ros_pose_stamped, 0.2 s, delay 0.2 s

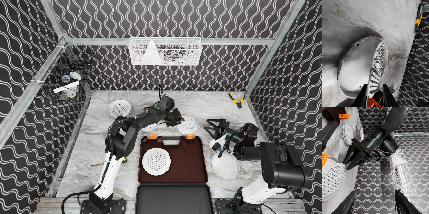R 341 -191 174, 50 87 -1, 3 0 100, 61. L 441 -73 69, 20 -72 -66, 14 -65 75, 26. Camera -123 48 879, 64 0 -77, 0 -100 0
right_pose: {position: {x: 0.3407, y: -0.1912, z: 0.1737}, orientation: {x: 0.191, y: 0.685, z: 0.681, w: 0.174}}
right_gripper: {position: 0.0612}
left_pose: {position: {x: 0.4410, y: -0.0731, z: 0.0694}, orientation: {x: 0.905, y: 0.107, z: 0.061, w: 0.407}}
left_gripper: {position: 0.0256}

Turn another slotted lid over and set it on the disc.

right_pose: {position: {x: 0.3409, y: -0.1912, z: 0.1740}, orientation: {x: 0.191, y: 0.685, z: 0.681, w: 0.173}}
right_gripper: {position: 0.0617}
left_pose: {position: {x: 0.4297, y: -0.0231, z: 0.0780}, orientation: {x: 0.924, y: 0.134, z: 0.065, w: 0.353}}
left_gripper: {position: 0.0257}
